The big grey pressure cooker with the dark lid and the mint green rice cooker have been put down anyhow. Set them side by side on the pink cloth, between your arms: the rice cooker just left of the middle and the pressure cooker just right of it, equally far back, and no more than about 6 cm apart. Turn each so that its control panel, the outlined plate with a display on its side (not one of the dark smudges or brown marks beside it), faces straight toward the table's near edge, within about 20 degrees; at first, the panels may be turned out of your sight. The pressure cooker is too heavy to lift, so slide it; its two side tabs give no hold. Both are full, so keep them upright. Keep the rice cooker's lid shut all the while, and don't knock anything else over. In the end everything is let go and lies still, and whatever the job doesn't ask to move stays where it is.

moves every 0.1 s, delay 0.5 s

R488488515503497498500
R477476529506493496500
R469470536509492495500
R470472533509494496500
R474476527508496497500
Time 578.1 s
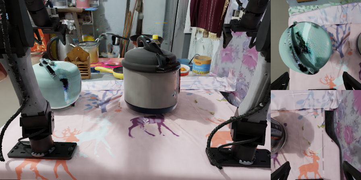C524 R594536433504589545600499494093 L417535442503589546600500494093

R472479526508497497494
R468483526509496498494
R466487525509496498500
R465487525510497499500
R463486525511497500500
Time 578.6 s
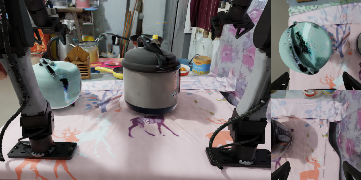C524 R584528444502585552600494506093 L417535442503589546600500494093

R462485525512497501500
R460485522512497502500
R459484521513498502500
R458483519513498503500
R458483517512498504494
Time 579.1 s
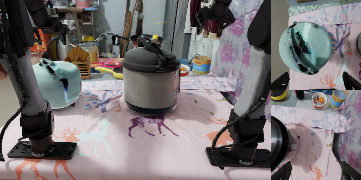C524 R569524454499581559598490516088 L417535442503589546600500494093

R458483515512498504494
R457483514512498505500
R456485510512498505500
R455487509511498506500
R456490507511498506500
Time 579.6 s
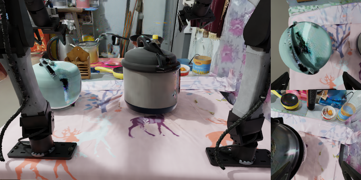C524 R552522459493574567597488523085 L417535442503589546600500494093

R455497505510498507500
R455503503509498507500
R455504502509498507500
R456502499510498508500
R457502497510499509500
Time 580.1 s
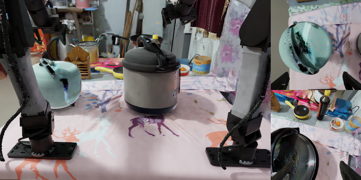C524 R534519461485565574595489529082 L417535442503589546600500494093

R460502496509499509500
R474494499508500509500
R485497502507502508500
R493503504506503507500
R495509502505502505500
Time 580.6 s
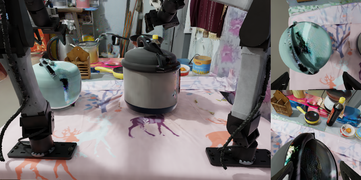C524 R516525459477560576593490536082 L417535442503589546600500494093

R494504500505501506500
R495492500506501507500
R496488500506501507500
R498488500506501506500
R499492499505501505500
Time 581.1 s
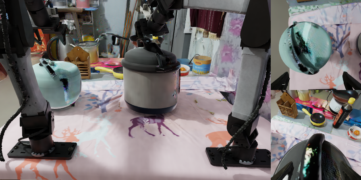C524 R509533459475558578593491537082 L417535442503589546600500494093

R499495499504501504500
R499497499503501504500
R499500499503501503500
R499501499502501503500
R499502499
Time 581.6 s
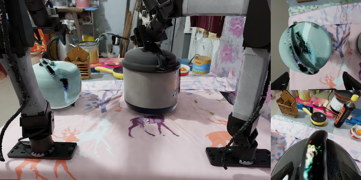C524 R508536459473555579593492537082 L417535442503589546600500494093

R499502499
R499503499
R499503499
R499503499
R499503499
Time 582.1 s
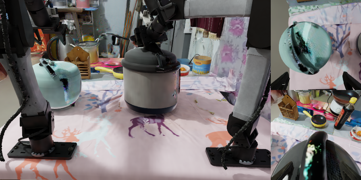C524 R508535459472552581593494537082 L417535442503589546600500494093

R499503499
R499503499
R499503499
R499503499
R499503499
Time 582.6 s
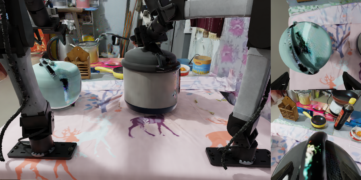C524 R508535459472551581593494536082 L417535442503589546600500494093

R499503499
R499503499
R499503499499500499460
R499503499499500499460
R499503500499500499460
R499502501499500499460
R500502501499500499460
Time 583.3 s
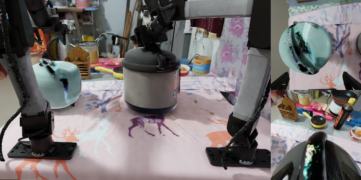C524 R508535459472551582593495535082 L417535442503589546600500494093

R500502501499500499460
R504495503500505499490
R509488505500509500490
R513480506501512501490
R518472508503515502490
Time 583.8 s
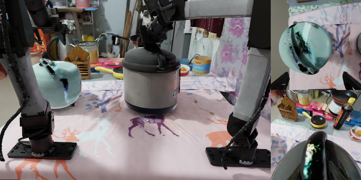C524 R508535458472551582594495535044 L417535442503589546600500494093

R523471509505520502490
R528470510508525503490
R533469511510530504490
R538469512511534505490
R543468513512538505490
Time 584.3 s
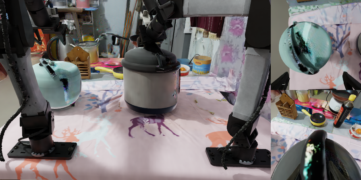C524 R508536458475556579594494534044 L417535442503589546600500494093

R548468514513541506490
R553467515514544507490
R555467514515545507490
R559467515515547507490
R563466515517549507490
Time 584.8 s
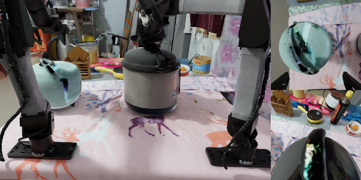C524 R509536458483558579596490527044 L417535442503589546600500494093

R566466515518550506490
R564466514519546506490
R568465514520547505490
R565466512520543505490
R567465513520546505490
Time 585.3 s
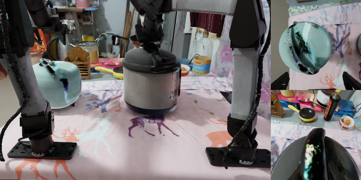C524 R510536458497560580599490511044 L417535442503589546600500494093

R566465512521543504490
R567465512521544504490
R565466510521540503490
R567466510522544503490
R565466510522540503490
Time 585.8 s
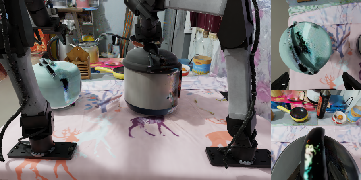C524 R512536459509562578599490497044 L417535442503589546600500494093

R500500500500500500490
R500500500500500500490
hold
R504500501
R504500501
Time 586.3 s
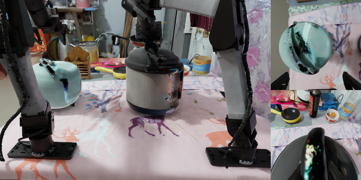C524 R515536460518562577598487487043 L417535442503589546600500494093

R504500501501501501540
R504500501501501501540
R504500501501501501540
R503490502503501502514
R503489502503501502510
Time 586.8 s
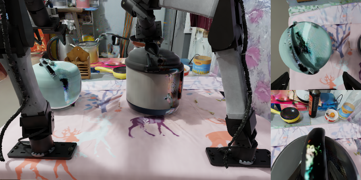C524 R515536460519562576598486487043 L417535442503589546600500494093

R503489501503501502500
R503489501503501502500
R503490501502501502500
R503490501
R503479501504501502500
